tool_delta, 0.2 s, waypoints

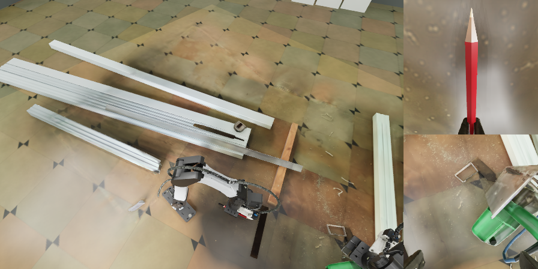R 531 799 90, 34 89 31, 70 -2 -71, 92. L 150 1060 316, -2 100 1, -46 0 -89, 6. Camera 1095, 0 81 59, 100 0 0

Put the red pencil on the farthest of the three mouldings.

R500500500501499499501 L497500475499501500494
